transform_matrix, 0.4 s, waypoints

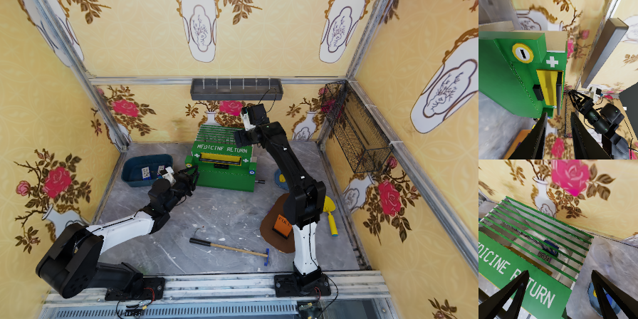R 518 -113 272, 65 25 -71, 35 -94 0, 91. L 376 96 223, 87 -48 -8, 8 -2 100, 33. Camera -130 -64 895, 64 -2 -77, -2 -100 1
right matrix: 0.669 0.353 0.654 0.518 0.251 -0.936 0.249 -0.113 0.699 -0.003 -0.715 0.272; gripper: 0.091
left matrix: 0.478 0.083 0.874 0.376 0.878 -0.020 -0.478 0.096 -0.023 0.996 -0.082 0.223; gripper: 0.033

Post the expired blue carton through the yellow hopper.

done
